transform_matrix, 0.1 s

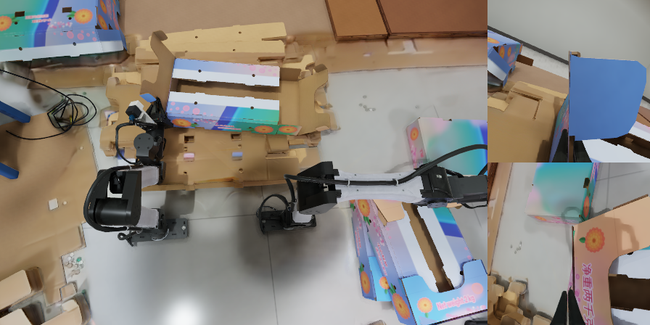R 39 -593 280, 38 -55 -74, -92 -11 -39, 0. L 388 192 232, 98 -7 16, -13 -90 41, 3. Camera -151 -29 1017, 36 -6 -93, -8 -100 3
right matrix: -0.134 -0.915 0.380 0.039 -0.828 -0.107 -0.550 -0.593 0.544 -0.388 -0.744 0.280; gripper: 0.000
left matrix: -0.114 -0.134 0.984 0.388 0.427 -0.901 -0.073 0.192 0.897 0.412 0.160 0.232; gripper: 0.003

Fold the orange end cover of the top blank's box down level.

right matrix: -0.065 -0.980 0.189 0.034 -0.822 -0.055 -0.566 -0.584 0.565 -0.193 -0.802 0.268
left matrix: -0.114 -0.134 0.984 0.388 0.426 -0.902 -0.074 0.192 0.897 0.411 0.160 0.232; gripper: 0.000
